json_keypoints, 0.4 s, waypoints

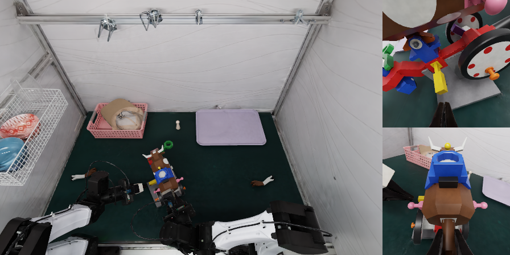R 164 2 166, 90 33 -27, 39 -90 20, 16. L 240 137 89, 44 -80 -40, -86 -25 -45, 0. Camera -125 -61 900, 65 -1 -76, -1 -100 0
{"right": {"points": [56.1, -37.6, 199.2, 157.5, 18.1, 162.6, 171.4, -14.0, 169.8]}, "left": {"points": [186.3, 233.6, 137.0, 231.0, 135.0, 84.2, 248.1, 139.9, 93.2]}}

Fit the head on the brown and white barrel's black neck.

{"right": {"points": [56.4, -38.5, 199.1, 154.5, 24.4, 161.2, 174.4, -20.4, 171.2]}, "left": {"points": [186.4, 233.7, 137.0, 231.1, 135.1, 84.3, 248.2, 140.0, 93.2]}}
